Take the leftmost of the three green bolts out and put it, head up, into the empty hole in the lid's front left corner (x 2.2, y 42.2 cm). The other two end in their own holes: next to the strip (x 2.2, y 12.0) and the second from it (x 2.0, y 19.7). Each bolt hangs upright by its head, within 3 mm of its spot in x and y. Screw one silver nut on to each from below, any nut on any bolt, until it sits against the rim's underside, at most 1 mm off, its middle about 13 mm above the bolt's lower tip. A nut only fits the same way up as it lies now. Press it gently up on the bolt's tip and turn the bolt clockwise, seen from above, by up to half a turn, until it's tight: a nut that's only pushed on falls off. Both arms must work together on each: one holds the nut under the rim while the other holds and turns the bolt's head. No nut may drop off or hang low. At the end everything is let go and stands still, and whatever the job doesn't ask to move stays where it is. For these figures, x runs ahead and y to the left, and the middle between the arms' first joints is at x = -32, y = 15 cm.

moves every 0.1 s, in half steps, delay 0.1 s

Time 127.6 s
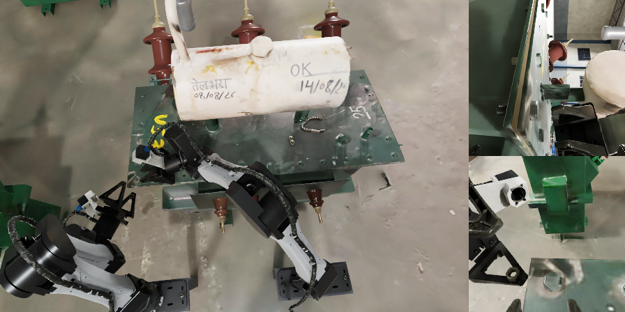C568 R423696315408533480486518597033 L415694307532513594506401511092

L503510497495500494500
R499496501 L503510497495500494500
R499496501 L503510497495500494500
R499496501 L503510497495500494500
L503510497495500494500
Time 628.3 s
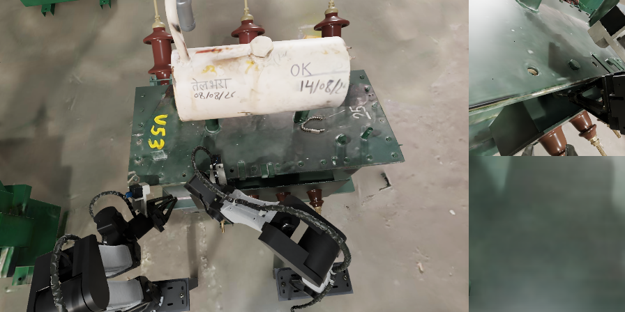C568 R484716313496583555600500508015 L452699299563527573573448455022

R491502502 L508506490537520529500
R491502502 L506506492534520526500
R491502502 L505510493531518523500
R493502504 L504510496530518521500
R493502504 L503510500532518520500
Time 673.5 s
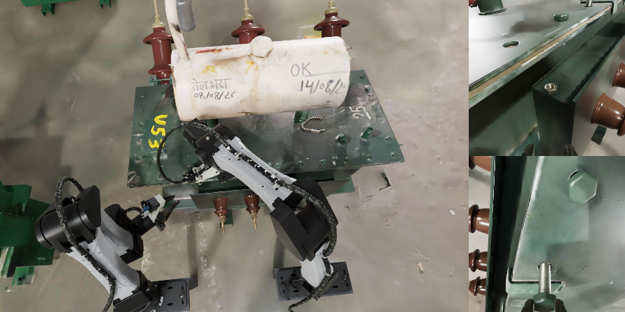C568 R493694321511598519465486593015 L451713301571520568568506427022

R506500492
R503498492
R505496493
R505496493
R505496493
R503496492
R503496492
R503496492
R503496492
R503496492
R505496493
R505496493
R505496493
R503496492
R503496492
R503496492
R505496493
R505496493
R503502494
R500506497
R500512497
R500516500
R499522501
R499528501
R499526501
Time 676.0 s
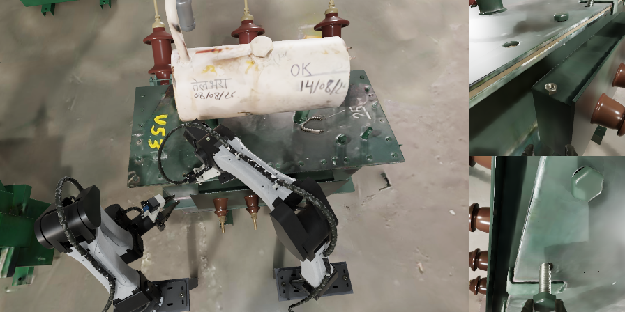C568 R493694321511598519465486593015 L451713301571520568568506427022

R497530503
R497534503
R497532503
R496534501
R496534504
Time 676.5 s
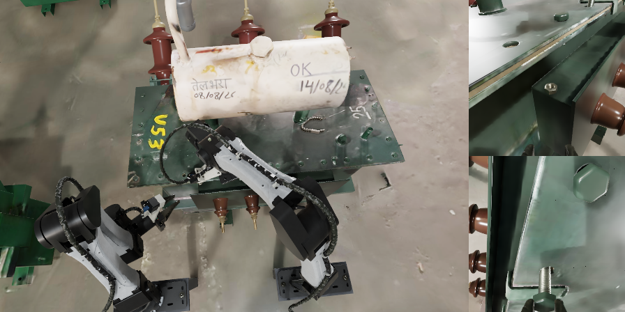C568 R494696321511598518466486593015 L451713301571520568568506427022

R496536504
R497536503
R497534503
R497534503
R497530503
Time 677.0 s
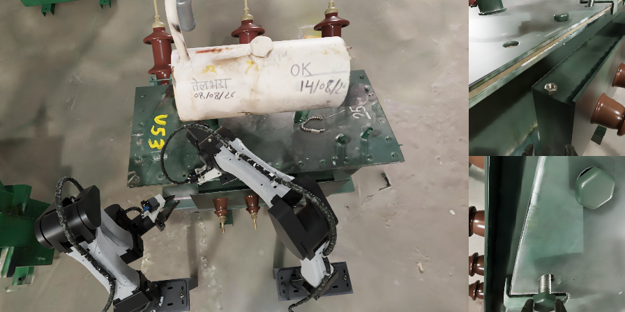C568 R494698322511598518466486593015 L451713301571520568568506427022

R496528501
R496526501
R496526501
R496526501
R496526501
R496526501
R496526501
R496522501
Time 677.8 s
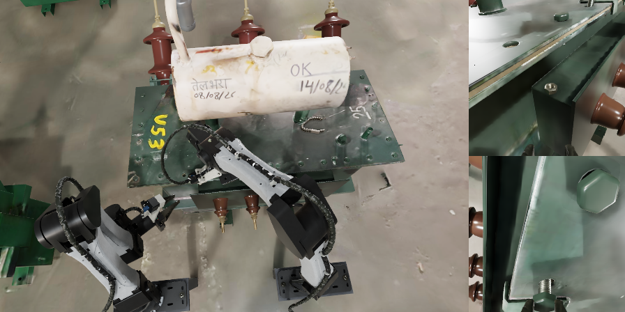C568 R494699322512598518466487593015 L451713301571520568568506427022

R497512500
R496504498
R497504500
R496504498
R497504500
R496504498
R497504500
R497504500
R496504498
R496504498
R497504500
R496504498
R496504498
R497504500
R497504500
R496504498
R499502499500500500514
R500500500500500500509
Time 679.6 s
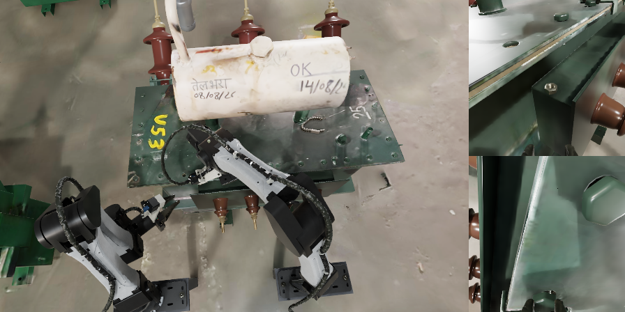C568 R494701322512598518466488593016 L451713301571520568568506427022

R500488497500500500507
R500474497
R499460496
R499448490
R498450489504506510500
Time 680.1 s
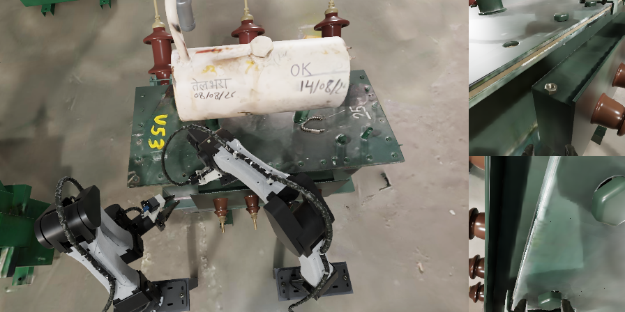C568 R494701321513598516466489593024 L451713301571520568568506427022

R494456487505512517500
R491460490507516526500
R484462501513520532500
R477460516518522538500
R469460525521524541500
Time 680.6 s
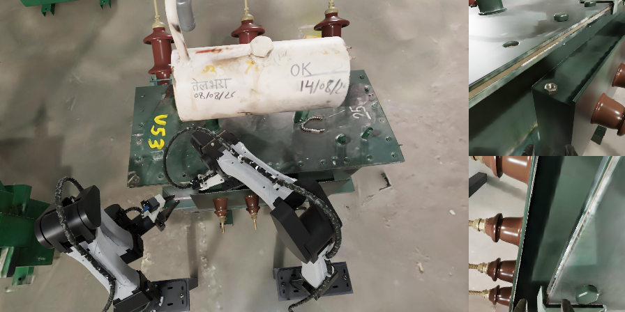C568 R496700314509599509471494596024 L451713301571520568568506427022

R469460534523524544500
R466460537525524542500
R466458537525524542500
R463454539525524542500
R464454538525524545500
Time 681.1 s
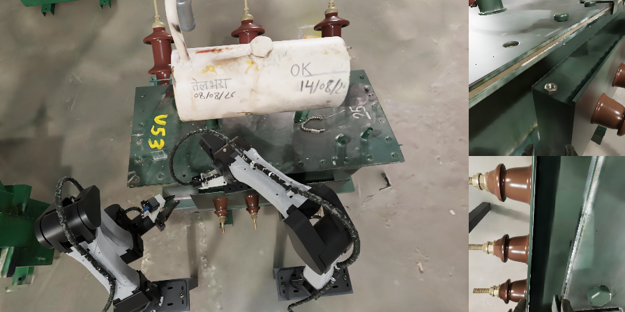C568 R495700312495599509485490598024 L451713301571520568568506427022

R466454539525524545500
R466452539523522544500
R464450541523522544500
R464450541525520545500
R466450539525520545500
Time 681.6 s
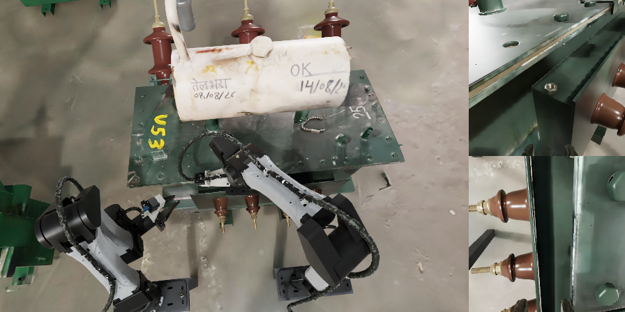C568 R494700310480597511498489599024 L451713301571520568568506427022

R466448539525520545500
R464446541525520545500
R464444541525520545500 L500502503
R465444542525518545500 L500506506501502499500
R467444541525518545500 L500508508
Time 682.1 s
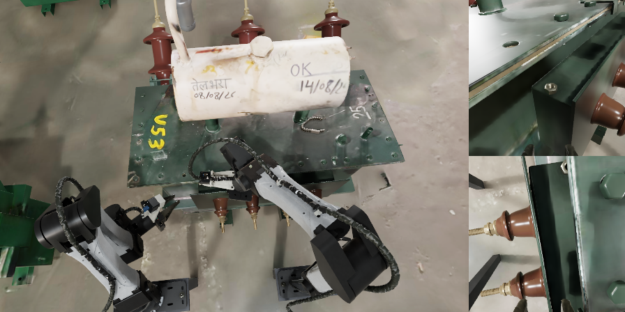C568 R494701308466593514510489599024 L451713301571520568568506427022

R467444541525518545500 L499508511503504497500
R468442540525516545500 L501504513
R467440541525516545500 L504502513504506499500
R470438541525516545500 L505502512503506497500
R470438541525514545500 L508502512503506497500
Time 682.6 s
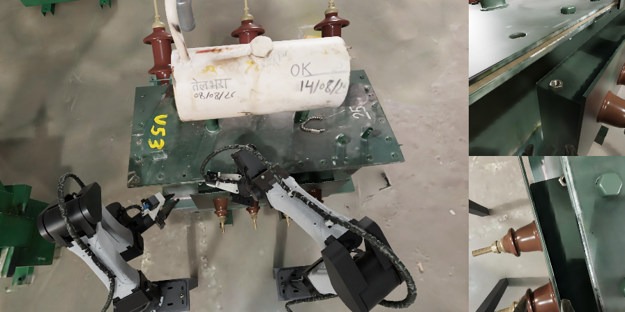C568 R493701306453587517521492598024 L450715303571520568568507427022

R471438540525514545500 L509506510502508496500
R473438538525514545500 L509504510502508496500
R473436536525512545500 L509502510502508496500
R473434536525512545500 L511502509502508496500
R473434536526510544500 L512504508500508494500
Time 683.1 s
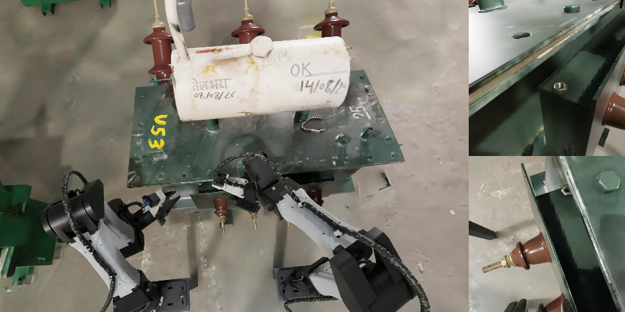C568 R493702303441579519529498596024 L451716305573518566566507425022

R474434534526510544500 L512502510500508494500
R477434534526510544500 L511500512502508496500
R479434533526508544500 L512500513502508496500
R479432533528508542500 L514500512502508496500
R479432533528506540500 L515502511502508496500
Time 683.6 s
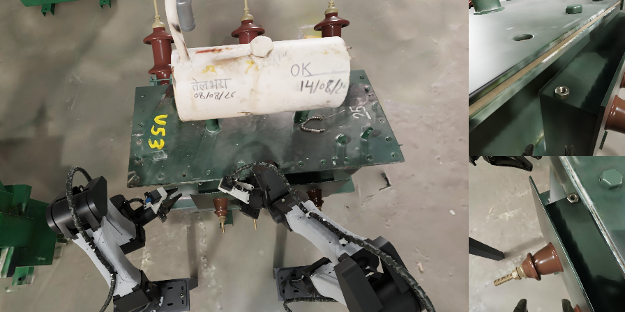C568 R494703300431569521533504594024 L452716307575517564564506423022

R479430536529506535500 L512500508502508496500
R481430536528506534500 L508498506502506496500
R483432532528506534500 L506498503
R484434530527506532500 L506498500
R483434535527504527500 L507500499
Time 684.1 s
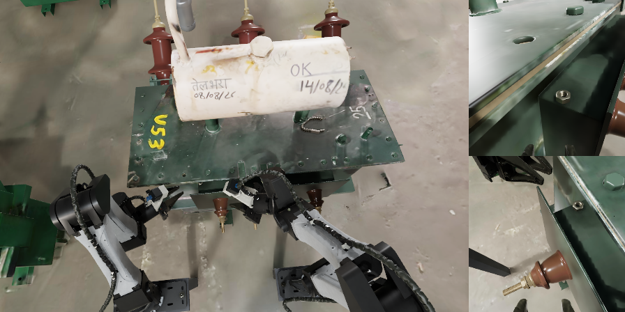C568 R494703297424561523535509593024 L453717309577516562562506422022

R482432543529504523500 L506500500
R484432545529504520500 L506500500
R485436543529504517500 L506498500
R485440540528504515500 L506498500
R485440540528504515500 L506498500
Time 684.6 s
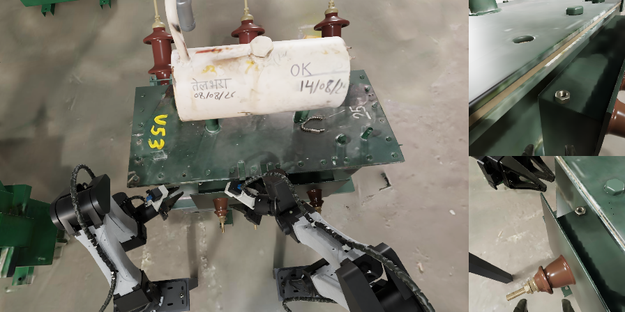C568 R493702297421557523534510593024 L453717309577516562562505422022

R485442540528504515500 L506498500
R485442540528504515500 L506498500
R487442539526504514500 L504500499
R487444539526504514500
R488444538526506514500
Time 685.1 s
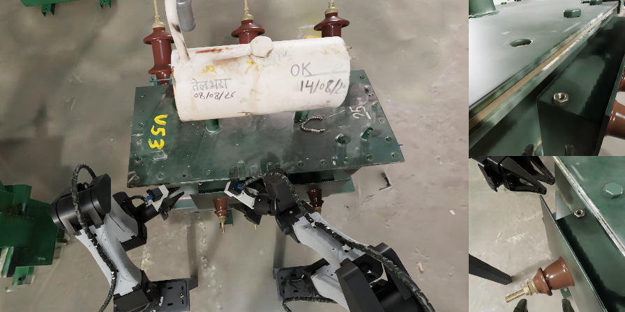C568 R493702297421557524534509593024 L454716308578515561561505421022

R488444538526506514500
R488444538526504514500
R488442541526504514500
R487442542526504514500
R488444541526504514500
R488444541526504514500
R487444542526504514500
R485444540526504514500
R485444540526504514500
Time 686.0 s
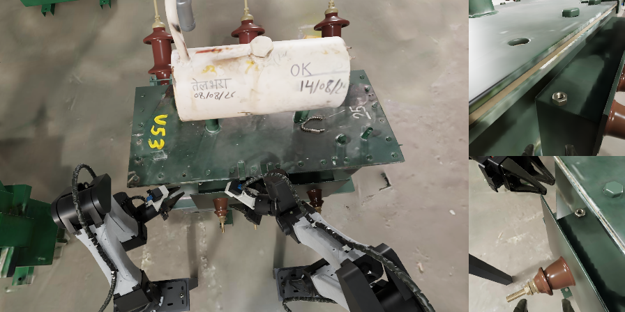C568 R493702297421556523534510593024 L454717308578515561561505421022

R487444542526504514500
R485444540526504514500
R487444539526504514500
R488444541526504514500
R488444541526504514500
R488444541526506514500
R487444539528504513500
R488444541528504513500 L504500504
R487446539526504511500 L510500508500504500500
R487446539526504511500 L512502510
R488444541526506511500 L512502510500506500500
R488446541526506511500 L514504509499506499500
R488444541528506513500 L511504506
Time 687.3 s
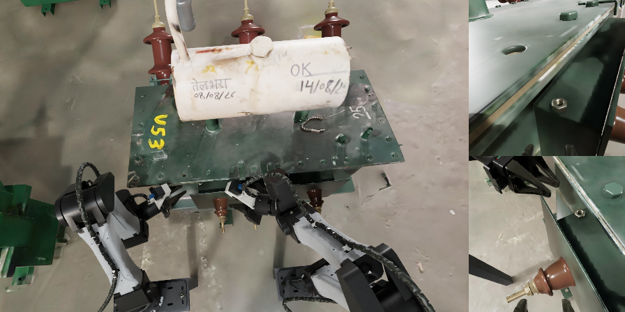C568 R493701297421556523534510593024 L456716310580514559558507419022

R488446541526506511500 L513506505496504498500
R488446541526506511500 L513504505496504498500
R488446541526506511500 L511502506
R490446542526506511500 L514504506497504500500
R490446542526506511500 L514506506
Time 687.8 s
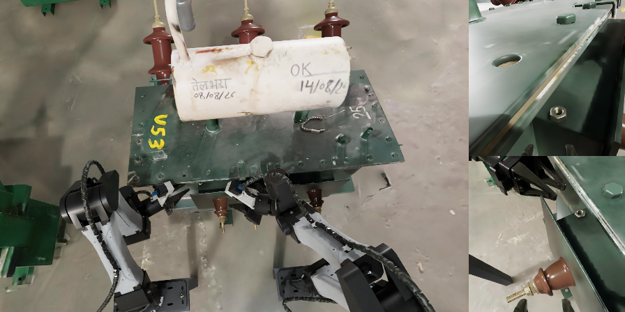C568 R493701297420556524534510593024 L458716311582513556555507417022

R488448541525506512500 L511506506
R488452538524504511500 L510506508
R490454536522504510500 L509504510497498503500
R488456535522504510500 L505504512
R488456535522504510500 L505502512
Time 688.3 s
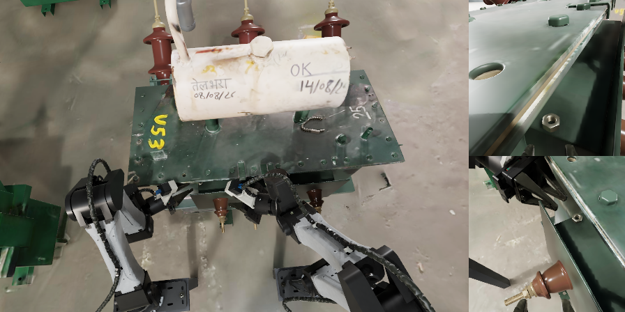C568 R493700297420555525534508594024 L461717312584513553552506415022

R488456535522504510500 L505504512
R490456536522504510500 L504502510
R490456536522504510500 L501502510
R490458534519504509500 L497502508
R490460531518504508500 L495502510
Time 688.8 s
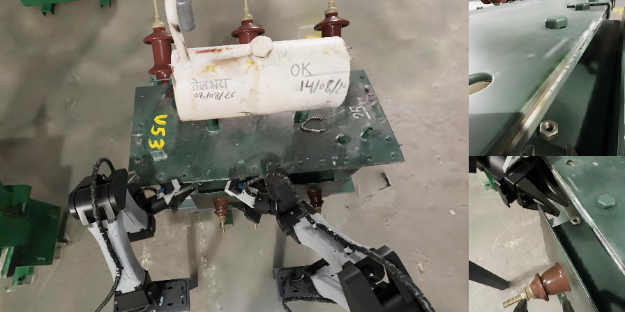C568 R492699298420554525534507594024 L463717312584514552552505415022

R492462529518504508500 L497502508
R492462529518504508500 L495502507
R492462529518504508500 L495502507
R492464529518504508500 L495504507
R492464529518504508500 L495504507
R492466529517504506500 L495504507
R493466528517504506500 L495502507
R493466528517504506500 L495502507
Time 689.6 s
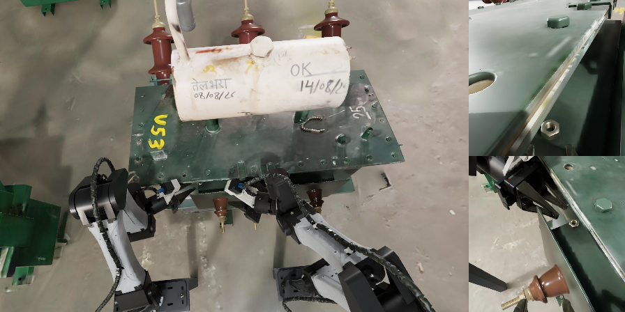C568 R492699298419553526535507594024 L463717312584514553553505415022

R493466528517504506500 L497502506
R493466528517504506500 L497500506
R493466528517504506500 L497500506
R493468525514504506500 L498500504
R495476521511502506500 L498502504
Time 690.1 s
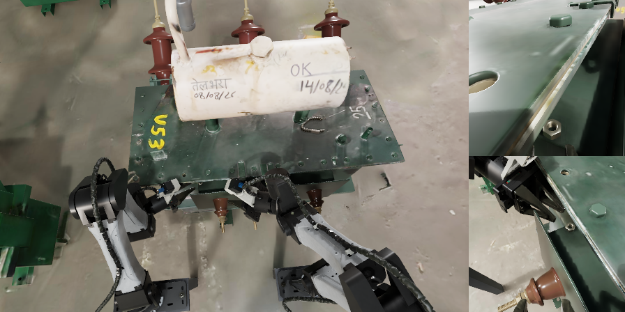C568 R492697300419551528535504594024 L463717313583514553553505415022

R497484514507502505500 L498500504
R498492510 L498500504
R497494506 L498502504
R498496504 L498500504
R498496504 L498500504
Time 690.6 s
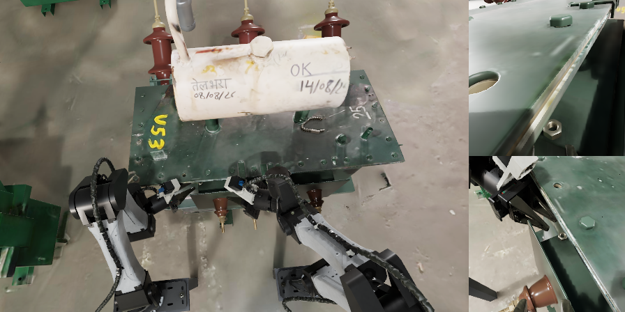C568 R491695302418549531536501593024 L463717313583514553553506415022

R500498503 L498502504
R500498503 L498502504
R500498503 L498500504
R500498503 L498500504
L498500504
L503502506497496503500
L507502507494494503500
L510502508493492501500
L508500509490490501500
L507500507490488501500
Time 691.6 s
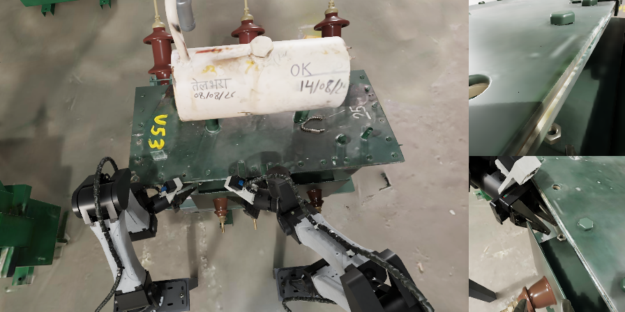C568 R491695302418548531536501593024 L464718313583516554554504416022

L507498507491488502500
L505496509496490501500
L507494507
L505492506
L504494504
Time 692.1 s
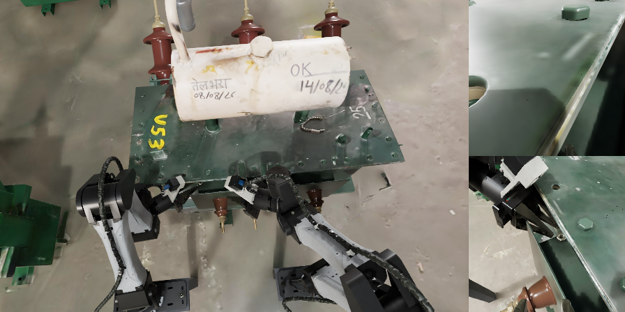C568 R491695302418548531536501593024 L465719314580519557559500419022

L504494502
L500500500
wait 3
L504498499
L506498497499500501500
L509498498
L511498498
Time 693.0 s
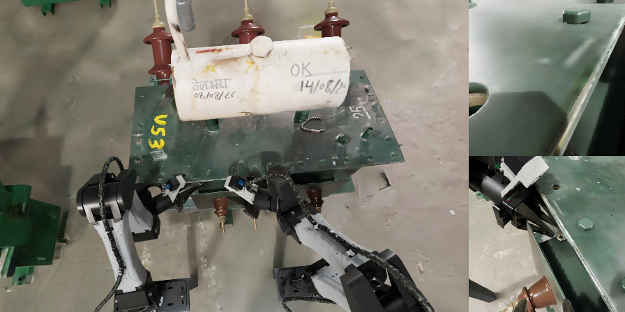C568 R491695302418548531536501593024 L465718315579519558559501419022

L514498498497500503500
L500500500500500500500
hold
hold
hold
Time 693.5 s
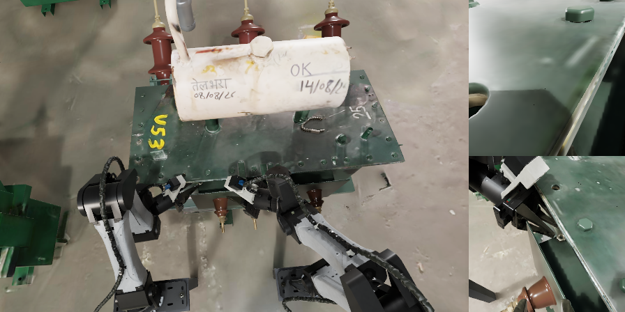C568 R491695302418548531536501593024 L465719315578520559560501420022

L500498497506504503495
L502498496510508505495
L500498494512510508500
L500498494515512511500
L502500496511510509500
L503498494508508506500
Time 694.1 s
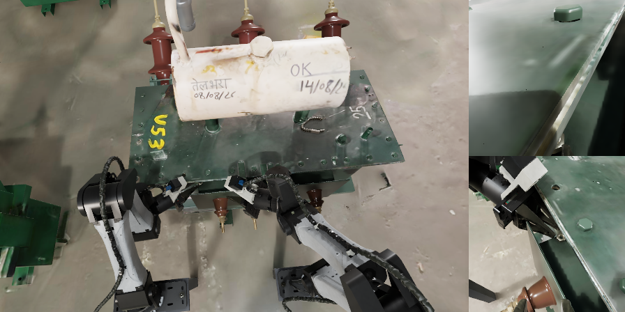C568 R491695302418548531536501593024 L466719315580519557557507418018

L503498494504506504500
L503498494
L503498494
L503498494
L503498494
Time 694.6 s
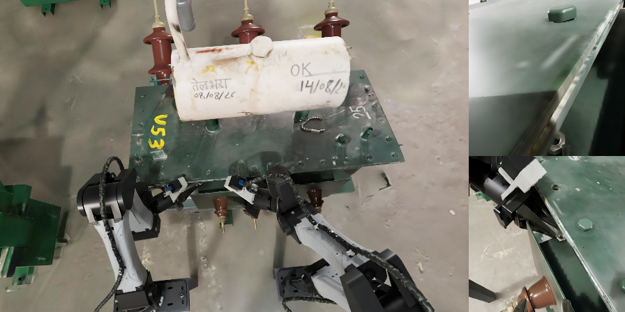C568 R491694302418548531536501593024 L466719315581519556556510417017

L503498494
L503498494
L503498494
L503498494
L503498494
L503498494
L503498494
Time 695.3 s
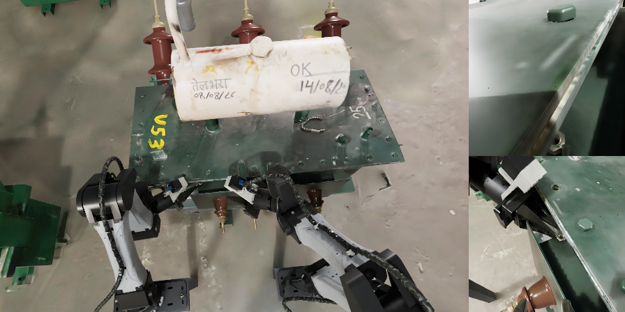C568 R491694302418548531536501593024 L466719315581519556555510417017

L503498494
L503498494
L503498497
L501496499
L501496499
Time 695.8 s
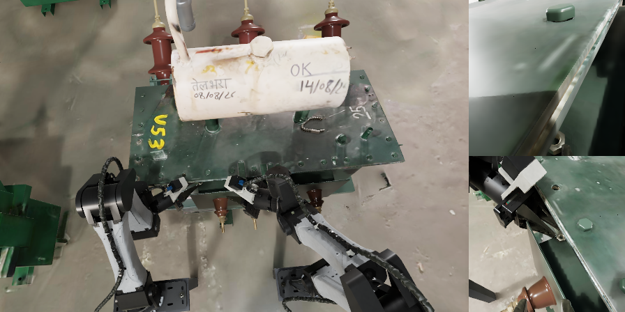C568 R491695302418548531536501593024 L466719315581520556555510417017

L503496497
L503496497
L501496499
L501496499
L501496499
L501496499
L503496497
L501496499
L501496499
hold
L501496499
L501496499
R500492508495502491500 L501496499
R501484516489506483500 L501496499
R503480524486510475500
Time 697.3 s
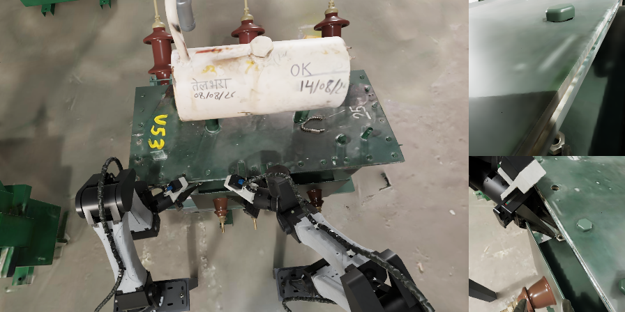C568 R491693303419549531537501593024 L466719315581520556555510417017

R508490520480512469500
R514508512476510465500
R517520509472510463500
R521528511471510462500
R521528508473510462500
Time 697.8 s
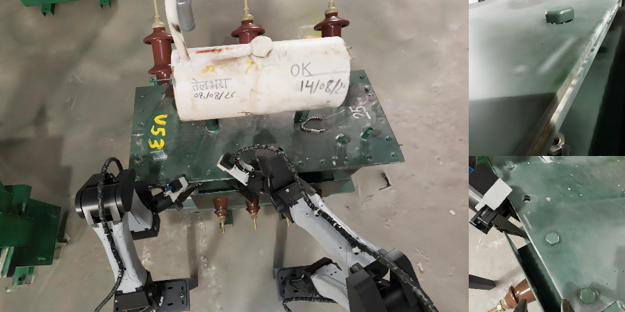C568 R491687312429562533544503590024 L466719315581520556555511417017

R519526509473510462500
R519526509475510463500
R519528512475510463500
R521530511475510463500
R520536507475510463500
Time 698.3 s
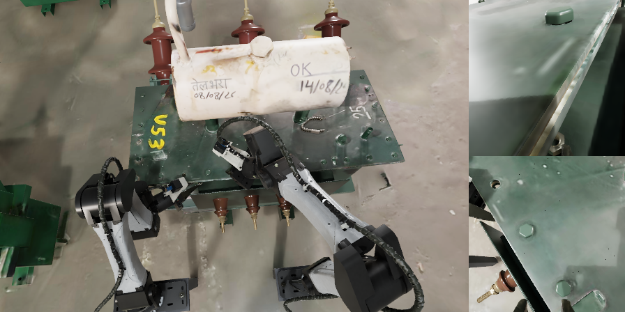C568 R492688319444577529551505586024 L466718315581519556555511417017

R518536505475510463500
R516532494480508472500
R515530489481506474500
R515530487483506478500
R509528492484506477500
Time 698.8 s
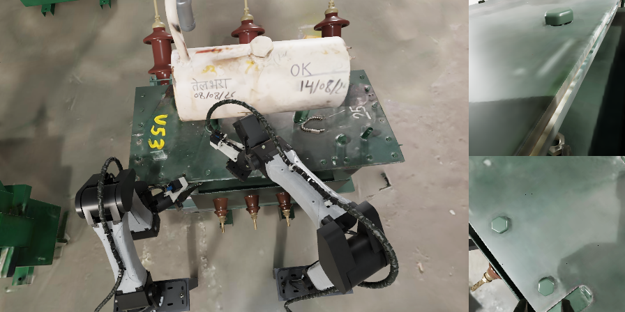C568 R494692323458588523556505583024 L466718315581519556555511417017

R510526491485504481500
R509526486488502484500
R509526483492500488500
R508526482492500491500
R505522482493500493500
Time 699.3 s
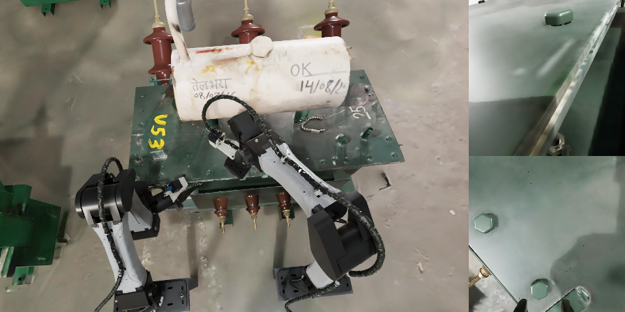C568 R494694324464591520559505581024 L466718315581519556555511417017

R505522482495500494500
R505520482495498494500
R505520482495498494500
R505520482495498494500
R507520480495498494500
R507520480493498493500
R507520480493498493500
R507520480493498493500
R505520479493498493500
R505520479493498493500
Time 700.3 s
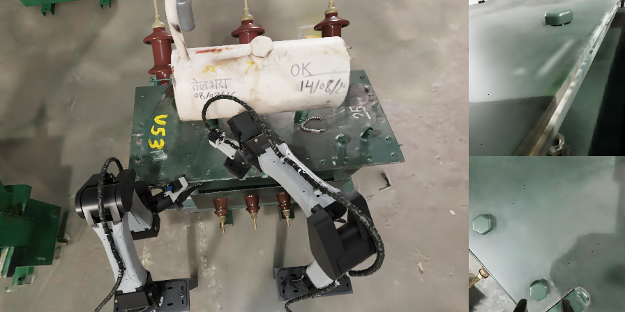C568 R494695324465591521559504581024 L466718315581519556555511417017

R507520480495498494500
R508518482495500494500
R508518482493500495500
R508516485493500495500
R506516486493498495500
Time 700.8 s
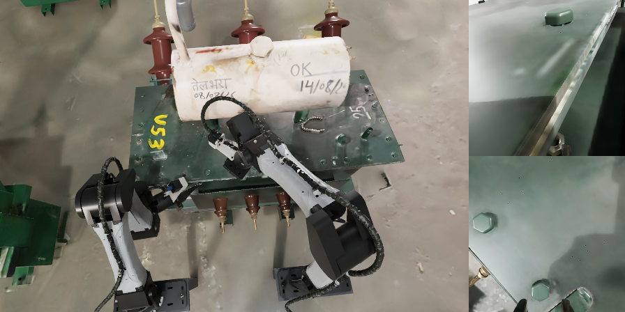C568 R494695323465592520559504581024 L466718315581519556555511417017

R506516483493498495500
R506516483495498494500
R506514486496498496500
R506512486496498496500
R506512486496498496500
R506512486496498496500
R506512486496498496500
R506512486496498496500
R506512486494500497500
R505510487
